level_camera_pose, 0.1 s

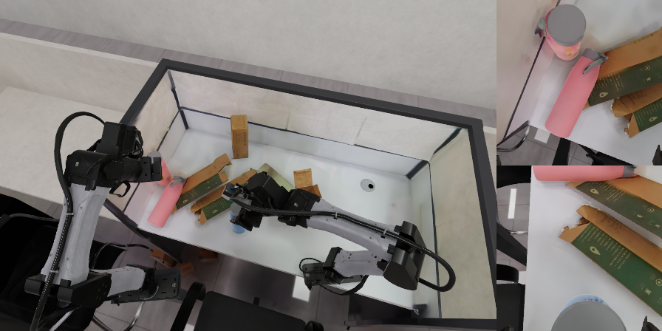R -40 784 297, -67 72 21, 32 2 95, 74. L -309 667 370, -4 89 46, 100 0 9, 92. Camera 982, -1 86 50, 100 1 0
R490696324433572521532502595074 L423667342496589546600500509092

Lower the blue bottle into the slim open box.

R490698325436574522534501594074
